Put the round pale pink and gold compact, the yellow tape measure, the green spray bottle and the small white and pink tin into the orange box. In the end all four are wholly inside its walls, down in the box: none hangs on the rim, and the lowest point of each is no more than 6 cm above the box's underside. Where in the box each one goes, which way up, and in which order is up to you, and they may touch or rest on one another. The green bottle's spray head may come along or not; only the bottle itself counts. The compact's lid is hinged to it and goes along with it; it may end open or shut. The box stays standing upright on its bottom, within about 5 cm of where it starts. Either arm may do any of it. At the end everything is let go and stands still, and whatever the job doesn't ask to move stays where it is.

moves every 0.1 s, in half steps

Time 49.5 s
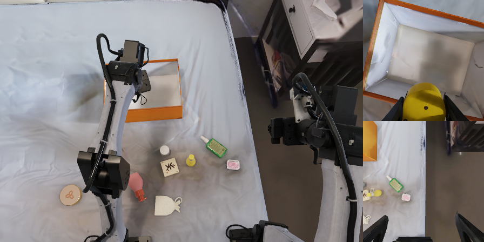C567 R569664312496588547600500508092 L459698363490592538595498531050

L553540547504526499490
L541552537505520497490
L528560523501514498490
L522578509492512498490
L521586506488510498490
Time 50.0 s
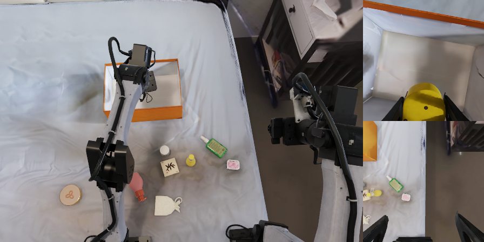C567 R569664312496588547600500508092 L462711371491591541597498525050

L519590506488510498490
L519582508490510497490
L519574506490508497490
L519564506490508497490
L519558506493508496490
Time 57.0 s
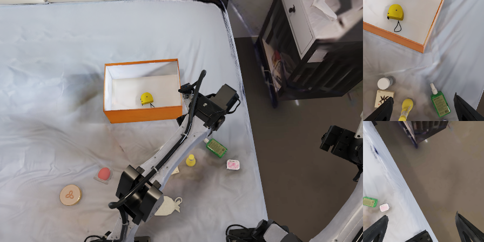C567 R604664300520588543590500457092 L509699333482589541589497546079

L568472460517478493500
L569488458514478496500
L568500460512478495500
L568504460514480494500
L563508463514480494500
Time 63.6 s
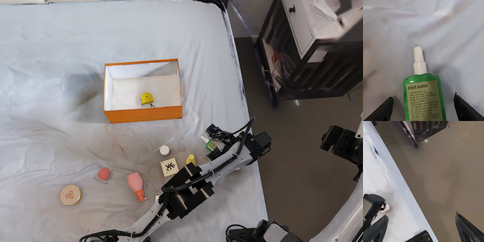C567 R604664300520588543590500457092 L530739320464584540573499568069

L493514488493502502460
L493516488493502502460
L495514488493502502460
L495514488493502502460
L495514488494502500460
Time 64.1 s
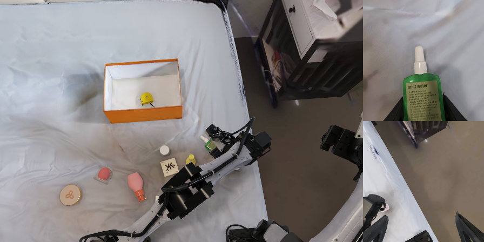C567 R604664300520588543590500457092 L530739320463584540573499568047

L497514489494502500490
L495514488493502502490
L495514488493502502490
L495514488494502500490
L497514489494502500490
L495514488493502502490
L495514488493502502490
L495514488494502500490
L497514489494502500490
L495514488493502502490
L495514488493502502490
L495514488494502500490
L497514489494502500490
L495514488493502502490
L495514488493502502490
L495514488494502500490
L497514489494502500490
L495514488493502502490
L495514488493502502490
L495514488494502500490
L497514489494502500490
L493514488493502502490
L495514488493502502490
L495514488493502502490
L495514488494502500490
L503490497494502500490
L508464502494504500490
L513434512500504494490
L516416517505506489490
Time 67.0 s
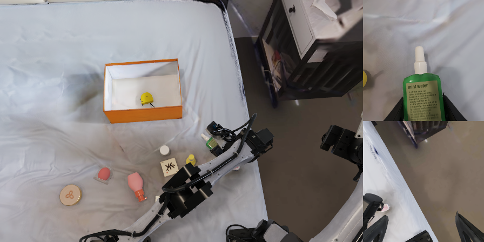C567 R604664300520588543590500457092 L530735321463584539573501569047

L511396505507506490490
L513370498510506486490
L506344500516506482490
L500328506523506480490
L481340513522506482490
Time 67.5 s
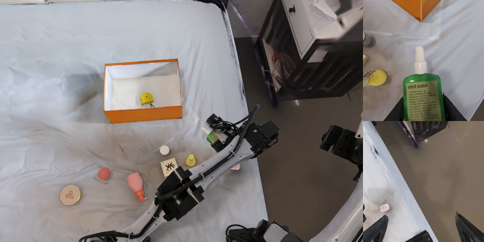C567 R604664300520588543590500457092 L529716321467584543573494568047

L466360523521506487490
L446392532516504496490
L433418536512502502490
L426438538508502507490
L424446538506504508490
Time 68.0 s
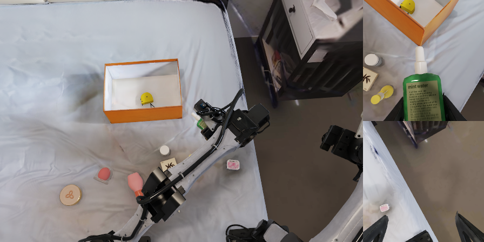C567 R604664300520588543590500457092 L519701329467582548571488569047

L427452541506504506490
L427454541506504508490
L425460540504504507490
L427464543504504507490
L427468543504504507490
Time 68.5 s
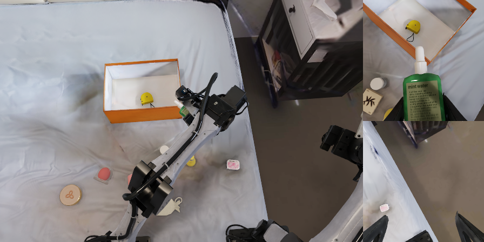C567 R604664300520588543590500457092 L504699339463580547569490571047

L427468543504504507490
L427470541504504507490
L427468541504506507490
L429468541504506507490
L429468541504506507490
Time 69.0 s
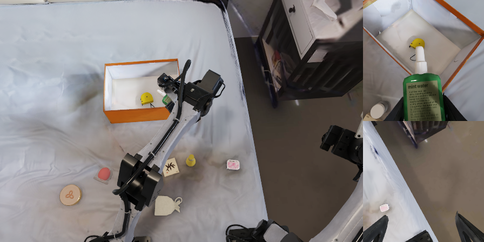C567 R604664300520588543590500457092 L489699350459578547568492573047

L429470541504504507490
L431474542502504507490
L433478542502504507490
L437482548504504507490
L440486553504506507490
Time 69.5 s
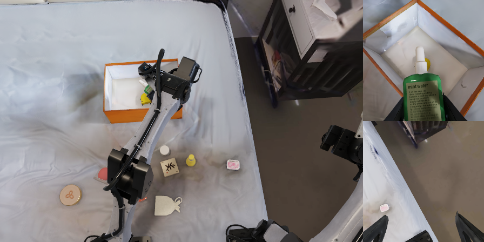C567 R604664300520588543590500457092 L474698359456577546566493575047

L441496555502506507490
L440506555500504506490
L441508555498504506490
L444512554499506504490
L448518553499506504490
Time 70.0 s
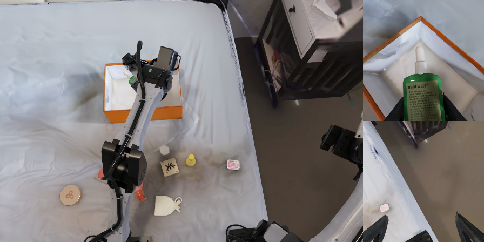C567 R604664300520588543590500457092 L459701370451575544564496577047

L459532546499508502490
L466546542498508501490
L478562531496508501490
L483582520492508500490
L488592513487508500490
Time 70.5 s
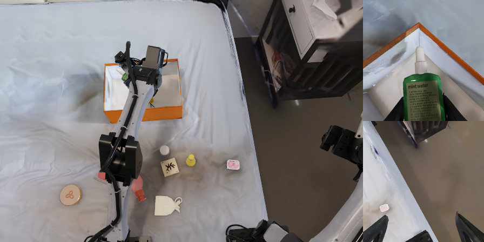C567 R604664300520588543590500457092 L452709378450573547564494577047

L488596511485506500490
L488588511488506498490
L489580509490506499490
L489570507490506499490
L491562508492506500490
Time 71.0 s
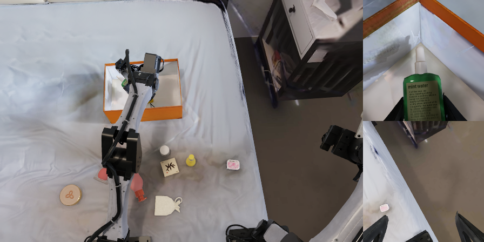C567 R604664300520588543590500457092 L447725380450576542563499577047

L496558507492506498490
L496552507494506498490
L498546506494506498490
L498542506494506498490
L501530502494506498490
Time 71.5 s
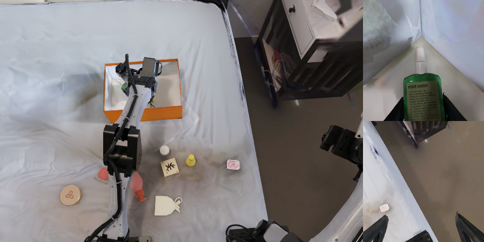C567 R604664300520588543590500457092 L445734381450577540563501577047

L503526505497506497490
L503518509499506498490
L503514509501506498490
L503516505
L504514501
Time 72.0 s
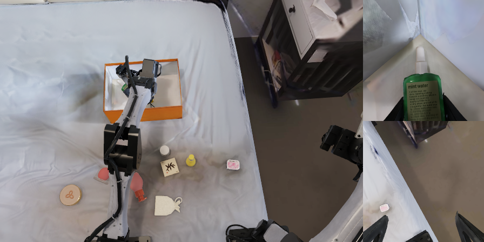C567 R604664300520588543590500457092 L445737382450577540563500577047

L504518493496506499490
L504520487494506498490
L505526485494506498490
L505526485494506498490
L505526485492504500490
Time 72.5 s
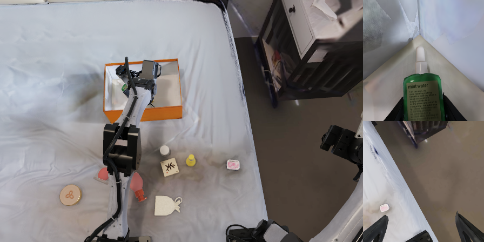C567 R604664300520588543590500457092 L445737383450576542564499577047

L505526485492504500490
L504524487492504500490
L505526485492504500490
L505524485492506500490
L505526485492506500490
L505526485492504500490
L505526485490504499490
L505524485490504499490
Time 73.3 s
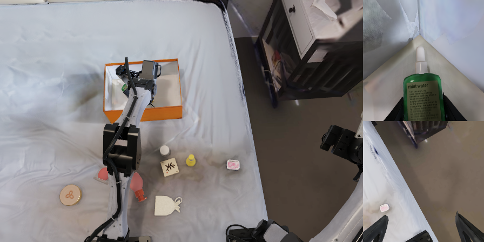C567 R604664300520588543590500457092 L445737383451576542564499577047

L504524487492504500530
L504524487492504500530
L504524487492504500524
L505526485492504500500
L505526485490504499500
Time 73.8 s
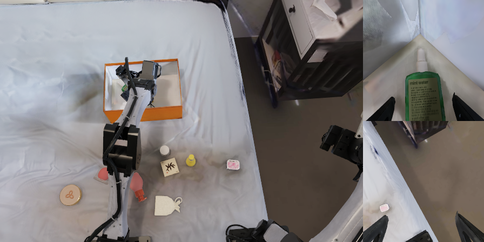C567 R604664300520588543590500457092 L445738382450576542564499577075

L504522487492504500500
L505520489492504498500
L505518491494504498500
L505518491494504498500
L505520491494506498500
L505520491494504498500
L505518491494504498500
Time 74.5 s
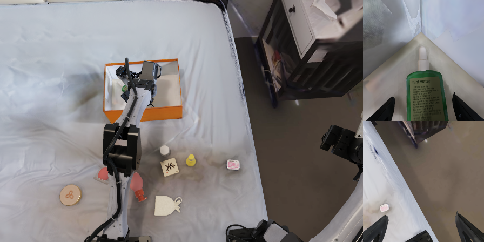C567 R604664300520588543590500457092 L445738382450576541564500577075

L505518491494504498500
L505518491494504498500
L505518491494504498500
L505518491494504498500
L505516491494504498500
L508488502494506498500
L511458512496506499500
L520420510
L529394509509506498500
L540374498513506498500
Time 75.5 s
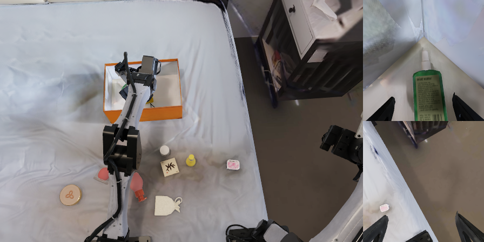C567 R604664300520588543590500457092 L445732379450579536564506577075

L546350487518506497500
L544352501524504497517
L540340498526504495517
L534346483522504496508
L520362462518504497500
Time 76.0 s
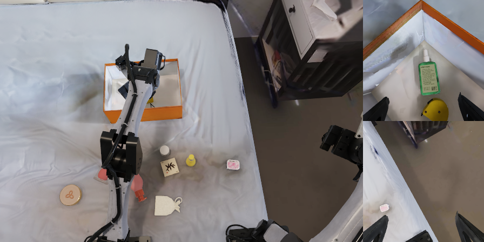C567 R604664300520588543590500457092 L450715375452578539566504575091

L513370450518506497500
L501394434513510498500
L494418429509514497500
L488440423503516497500
L488450421501518496500
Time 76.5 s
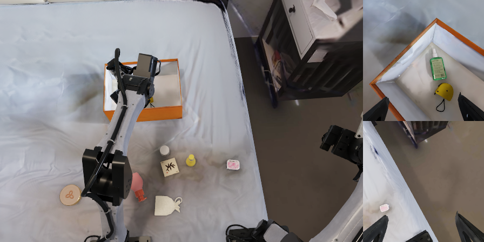C567 R604664300520588543590500457092 L448701361454577544570501571091

L482456421503518497500
L474458421503518497500
L471462422502520499500
L473466423502520499500
L475472424502520499500
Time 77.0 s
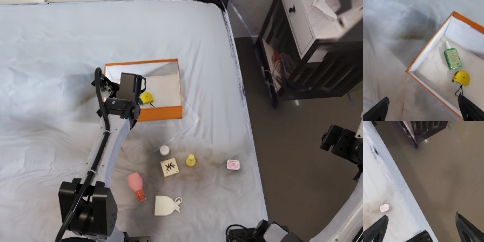C567 R604664300520588543590500457092 L441698344458578547575501566091

L475474424503520497500
L473476423503520497500
L473476425502522499500
L475478425502522499500
L476482428502524499500
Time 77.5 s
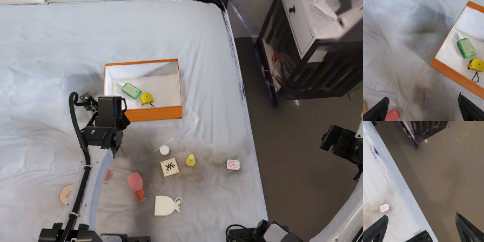C567 R604664300520588543590500457092 L433696327462579549580501560091

L476484428502524499500
L478486428502524499500
L480486429502524499500
L480488429502526499500
L480490429502526499500
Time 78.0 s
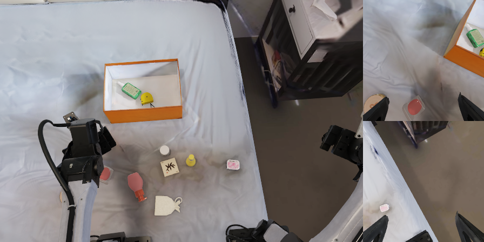C567 R604664300520588543590500457092 L424695311466579552584501554091

L480494427501528498500
L482498428501528498500
L484500428502530499500
L487504431502532499500
L489506434502532499500
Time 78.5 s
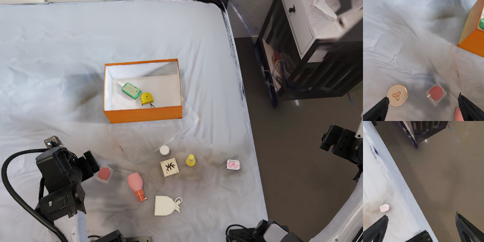C567 R604664300520588543590500457092 L415695294470579553587501549091

L489508438504534499500
L491510441506536500500
L492514445506538502500
L492516450508540502500
L490524457510542503500
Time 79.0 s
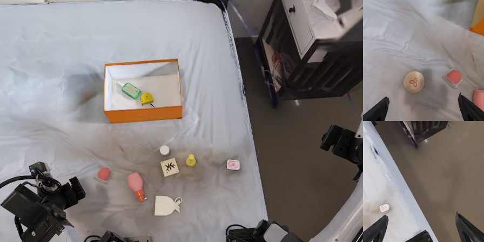C567 R604664300520588543590500457092 L407700277475581553590499543091

L488528463511542505500
L489538474513542506500
L491546481513540506500
L494548494515536507500
L492546506514532510500
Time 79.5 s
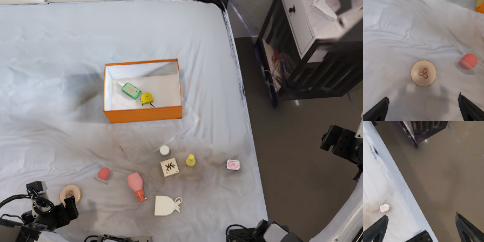C567 R604664300520588543590500457092 L401712268485581557595496531091

L495542515514526510500
L499538518512520508500
L502534521511514503500
L506530523510510501500
L508524523510508501500
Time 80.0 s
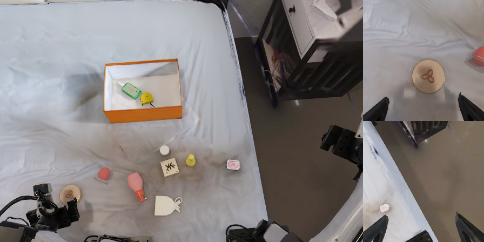C567 R604664300520588543590500457092 L399722269486580559597499524091

L509522526510506501500
L510510524509506498500
L512508522509506497500
L508508521509504498500
L511506520509504498500
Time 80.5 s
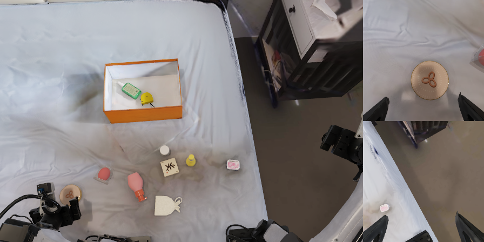C567 R604664300520588543590500457092 L399726270486579559597500523091

L511506520507504498500
L509506519507504498500
L509506517507504498500
L509508517507504498500
L509508517506504500500
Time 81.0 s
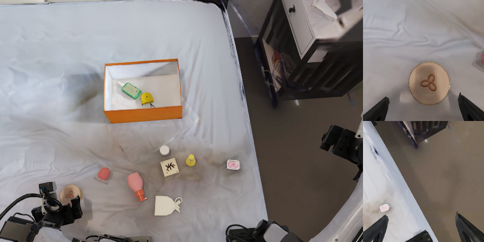C567 R604664300520588543590500457092 L399729271487579560597499522091

L509504517506502500500
L511500514507502498500
L509496513507502498500
L507496511506504500500
L507494512506504500500
L507494512506504500500
L507494512506504500500
L507494512506504500500
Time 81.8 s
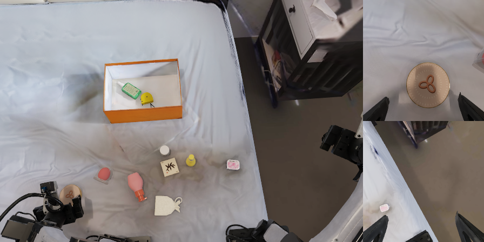C567 R604664300520588543590500457092 L399730272488579560597498522091

L507492512506504502500
L507492512506504502500
L505492512506504502500
L505492512506504502500
L505492512506504502500
L507492512506504502500
L505492512506504502500
L505492510506502502500
L505492510506502502500
L505492510506502502500
L503492509506502502500
L503492509506502502500
L503492509506502502500
L503492509506502502500
L503492509506502502500
L505492510506502502500
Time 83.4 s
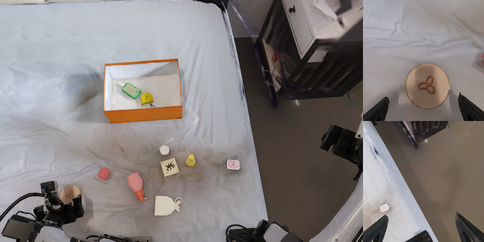C567 R604664300520588543590500457092 L399730272487579560597499522091

L504492507506502500500
L505494506
L503496505
L501498502
L501498502
L502508509
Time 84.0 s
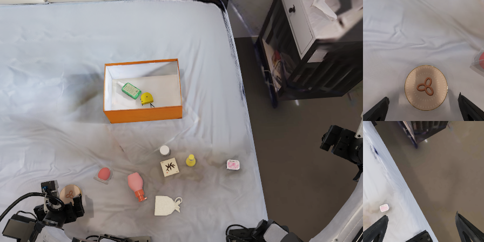C567 R604664300520588543590500457092 L400729273487578562598499522091

L502520515
L506530516
L509536513498500493500
L506526506498500493500
L505526504
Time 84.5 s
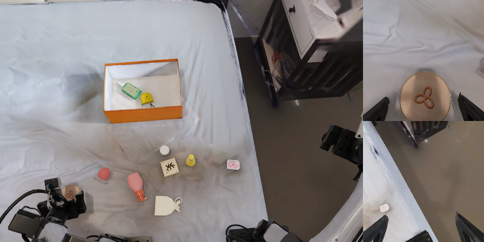C567 R604664300520588543590500457092 L399733276487576563598499520091

L501524504
L503522503
L504522501
L502522501
L502522499
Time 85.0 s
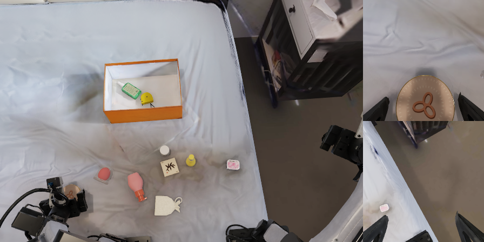C567 R604664300520588543590500457092 L399736278488576564598499520091

L504522495
L504522493
L504518493
L504512495
L499508496496498499460
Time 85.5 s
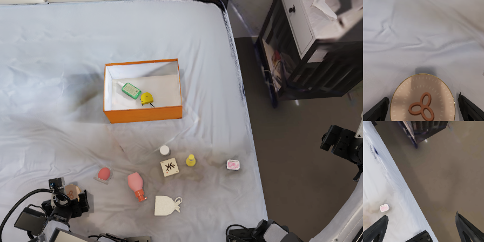C567 R604664300520588543590500457092 L400738278488576563598498520082

L499508496496498499460
L499508496496498499460
L499508496496498499460
L499508496496498499460
L499508496
L499508496
L499508496
L501508496
L501508496
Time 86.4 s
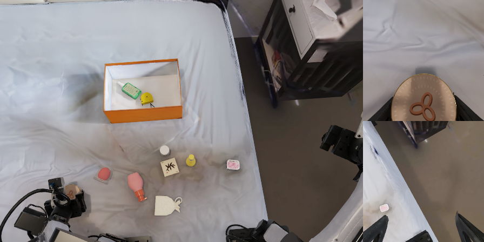C567 R604664300520588543590500457092 L400738278488576563598498521073

L501508496
L502508494
L502508494
L495484496
L489462497
L487426488
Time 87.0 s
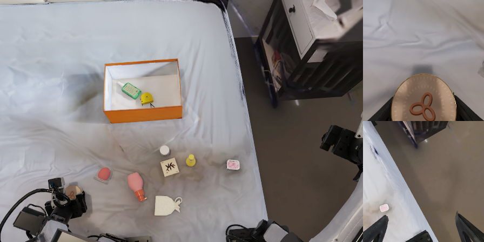C567 R604664300520588543590500457092 L402738276493579561597492522073

L481394482502502509490
L475362486504510520490
L478348491505518525490
L496352507506526523490
L506360521506530523490
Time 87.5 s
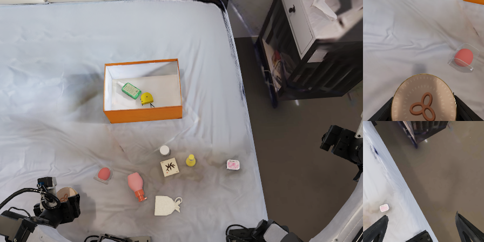C567 R604664300520588543590500457092 L405716272497582557598491517073

L516380538504530520490
L523396549505528518490
L529416555504524514490
L533426558503520511490
L535436563502516507490
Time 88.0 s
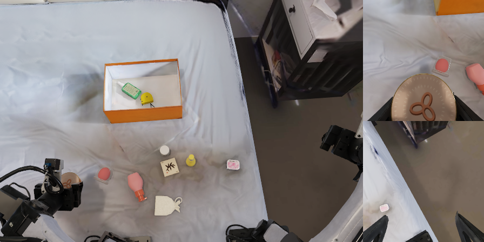C567 R604664300520588543590500457092 L413702282504582556600497496073

L535442563503512505490
L537452565501510502490
L534458569501510502490
L530462574503510503490
L529462576505510504490
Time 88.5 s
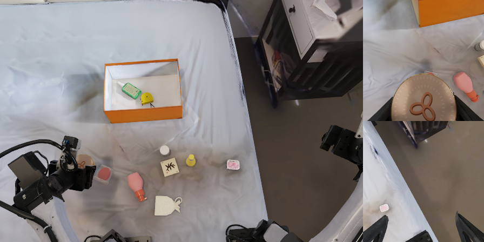C567 R604664300520588543590500457092 L423698296512584553598497482073

L531466578505510504490
L531468578505512504490
L530468580506512502490
L529468582508512502490
L531466585508514502490
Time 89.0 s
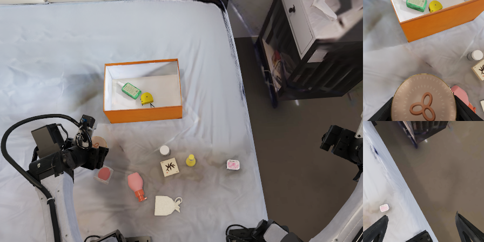C567 R604664300520588543590500457092 L431699310518585549596496471073

L531466585508514502490
L531466585510514501490
L533466585510516501490
L535466586510516501490
L534468588513518500490
